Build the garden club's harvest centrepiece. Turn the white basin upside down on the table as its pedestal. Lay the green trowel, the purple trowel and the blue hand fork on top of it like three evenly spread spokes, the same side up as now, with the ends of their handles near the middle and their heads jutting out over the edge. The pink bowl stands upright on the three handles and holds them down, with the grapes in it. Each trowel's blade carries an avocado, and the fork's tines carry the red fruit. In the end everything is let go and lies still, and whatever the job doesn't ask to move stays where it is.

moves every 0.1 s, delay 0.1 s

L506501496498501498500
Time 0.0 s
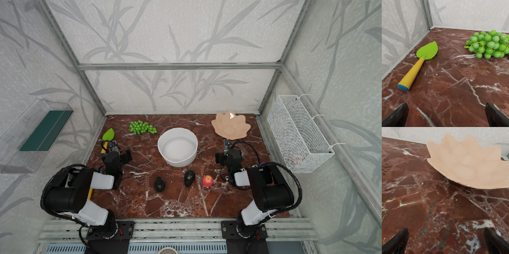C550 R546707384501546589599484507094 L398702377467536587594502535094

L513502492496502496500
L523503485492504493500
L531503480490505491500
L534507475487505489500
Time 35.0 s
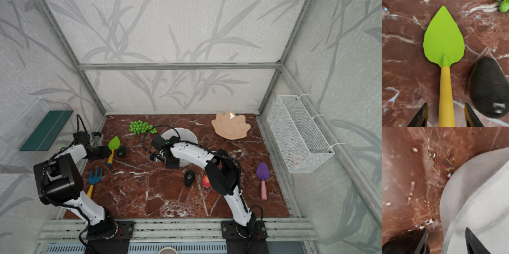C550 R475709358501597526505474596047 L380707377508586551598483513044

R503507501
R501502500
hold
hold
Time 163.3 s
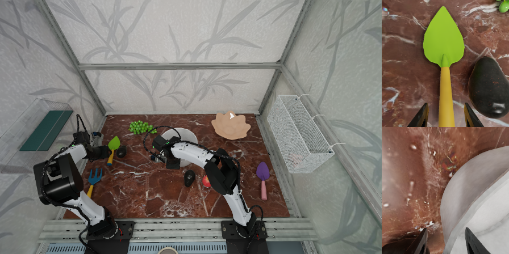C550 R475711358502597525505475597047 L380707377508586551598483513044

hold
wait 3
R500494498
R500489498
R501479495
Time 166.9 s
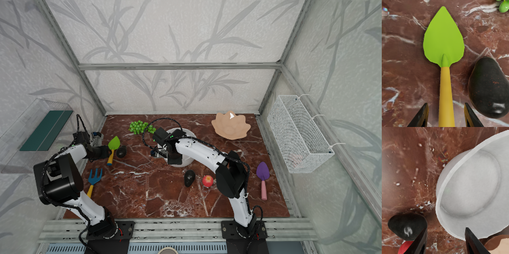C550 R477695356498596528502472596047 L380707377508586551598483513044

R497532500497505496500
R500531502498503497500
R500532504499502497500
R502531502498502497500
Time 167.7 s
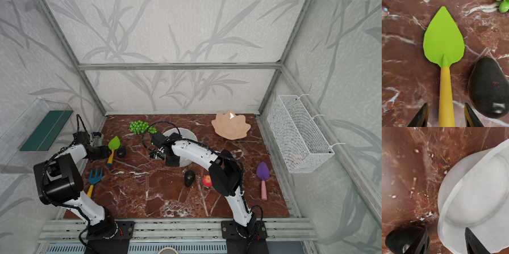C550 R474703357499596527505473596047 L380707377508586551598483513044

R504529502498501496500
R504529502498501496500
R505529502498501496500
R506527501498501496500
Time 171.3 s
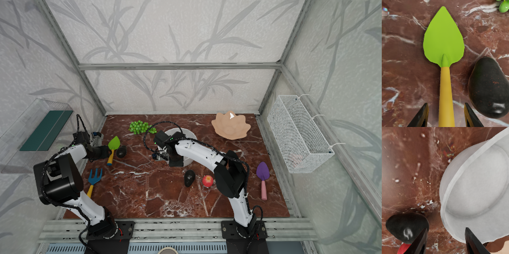C550 R480699355502596526498474596047 L380707377508586551598483513044

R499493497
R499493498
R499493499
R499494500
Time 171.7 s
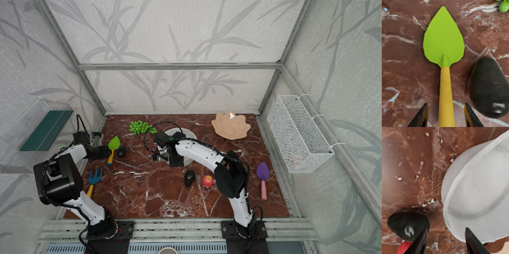C550 R480699354501597525496475597047 L380707377508586551598483513044

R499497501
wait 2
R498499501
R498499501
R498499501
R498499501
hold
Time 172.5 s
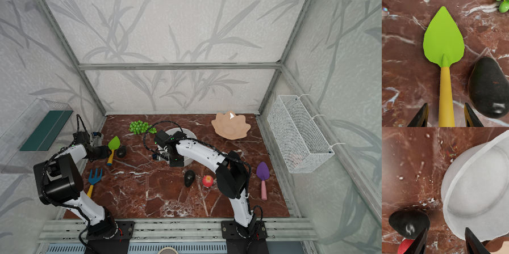C550 R480697354500597525496475597047 L380707377508586551598483513044

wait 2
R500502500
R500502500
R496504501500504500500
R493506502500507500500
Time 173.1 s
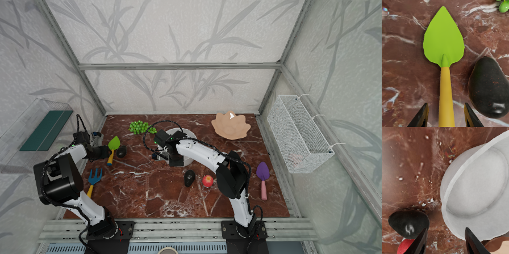C550 R480697354500597526496474597047 L380707377508586551598483513044

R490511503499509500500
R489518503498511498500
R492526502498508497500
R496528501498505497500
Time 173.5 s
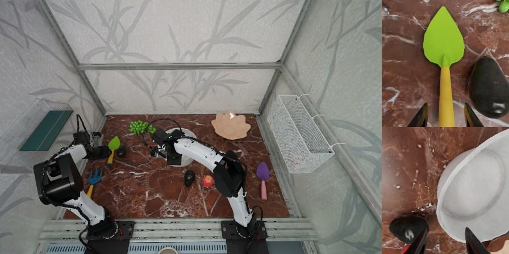C550 R476697356500597526504474596047 L380707377508586551598483513044

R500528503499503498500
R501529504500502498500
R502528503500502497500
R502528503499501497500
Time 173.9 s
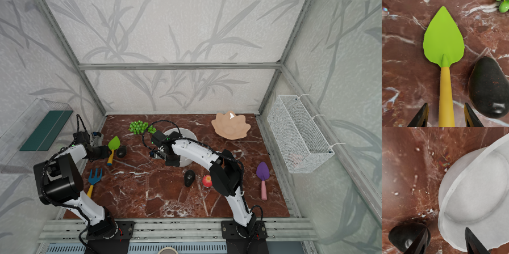C550 R475701357500597526506474596047 L380707377508586551598483513044

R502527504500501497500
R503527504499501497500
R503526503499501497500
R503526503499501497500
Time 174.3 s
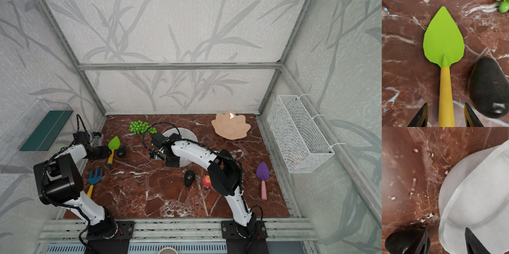C550 R475704357500597526506474596047 L380707377508586551598483513044

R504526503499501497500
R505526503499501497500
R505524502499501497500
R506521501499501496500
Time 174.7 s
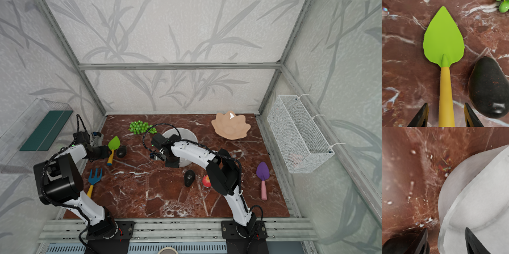C550 R474707358500597526507474596047 L380707377508586551598483513044

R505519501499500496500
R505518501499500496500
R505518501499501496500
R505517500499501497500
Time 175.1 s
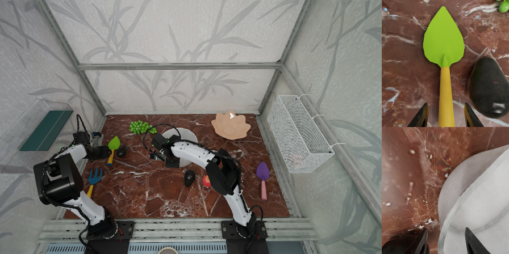C550 R474708358500596526507474596047 L380707377508586551598483513044

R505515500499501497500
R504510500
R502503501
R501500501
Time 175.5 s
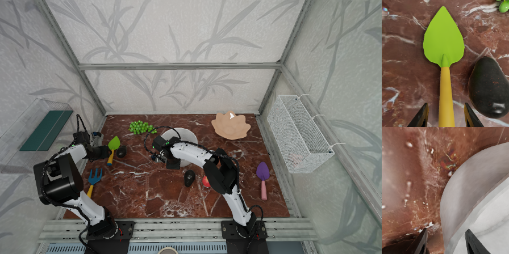C550 R475712358503597525507475597047 L380707377508586551598483513044

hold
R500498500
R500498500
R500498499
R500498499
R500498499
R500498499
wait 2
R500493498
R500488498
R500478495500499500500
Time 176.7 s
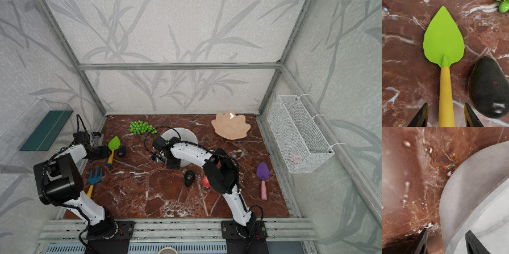C550 R476713358503597525507475597047 L380707377508586551598483513044

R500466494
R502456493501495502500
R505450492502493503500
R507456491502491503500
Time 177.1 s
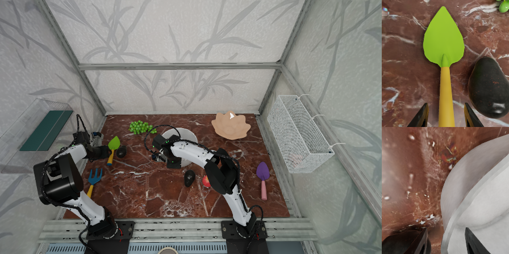C550 R478708357505597524506476597047 L380707377508586551598483513044

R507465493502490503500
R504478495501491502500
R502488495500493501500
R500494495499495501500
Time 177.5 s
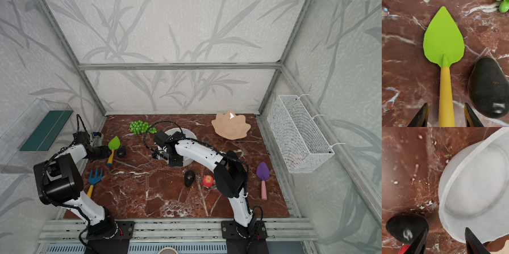C550 R479699356501596527500473596047 L380707377508586551598483513044

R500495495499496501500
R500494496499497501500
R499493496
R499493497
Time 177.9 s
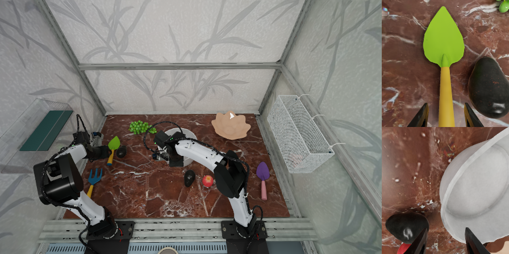C550 R480699355502597526498474597047 L380707377508586551598483513044

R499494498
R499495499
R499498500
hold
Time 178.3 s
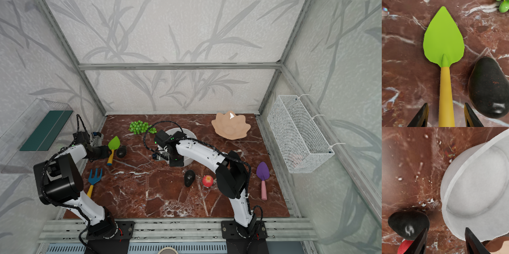C550 R480697354500597526497474597047 L380707377508586551598483513044

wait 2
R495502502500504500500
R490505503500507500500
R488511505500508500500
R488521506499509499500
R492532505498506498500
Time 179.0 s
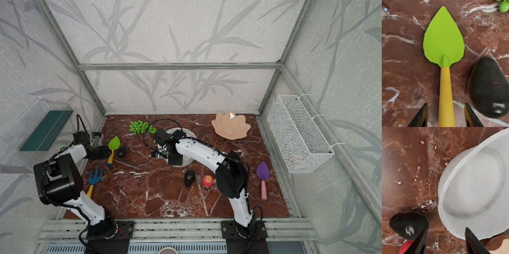C550 R478696355499596526501474596047 L380707377508586551598483513044

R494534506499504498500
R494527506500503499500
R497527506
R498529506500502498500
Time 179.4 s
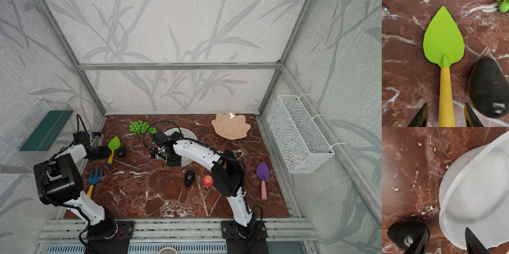C550 R477701356500597526504474597047 L380707377508586551598483513044

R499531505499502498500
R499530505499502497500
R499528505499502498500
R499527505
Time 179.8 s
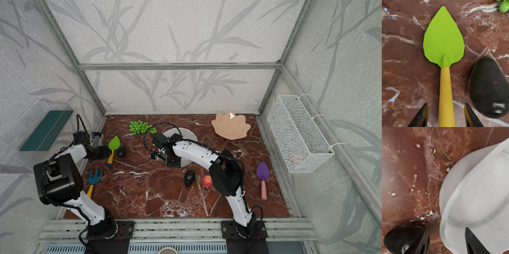C550 R476704357500597526504474597047 L380707377508586551598483513044

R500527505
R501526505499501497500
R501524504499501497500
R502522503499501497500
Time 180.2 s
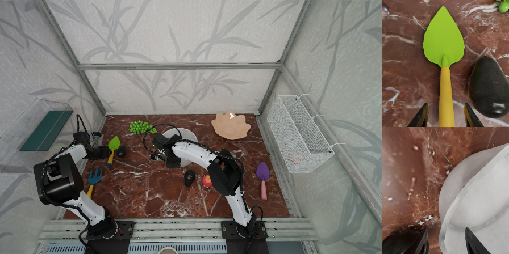C550 R475707358499596526504474596047 L380707377508586551598483513044

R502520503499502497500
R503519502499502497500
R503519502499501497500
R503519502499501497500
